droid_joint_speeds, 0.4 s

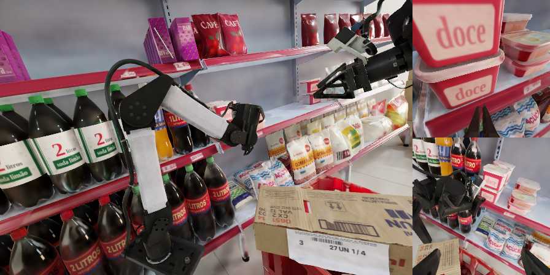R joints 11 86 83 -35 -61 -42, 338 -87 752, 22 93 -28, 97 -18 14, 91. L joints -35 96 52 20 -61 -19, 420 193 611, 86 47 -18, 48 -88 -1, 2. Camera -210 -28 813, 83 48 -28, 45 -88 -19

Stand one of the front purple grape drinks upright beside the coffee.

[0.00, 0.00, 0.00, 0.00, 0.00, 0.00, 0.00, 0.04, 0.04, 0.01, 0.06, 0.01, 0.03, 0.97]
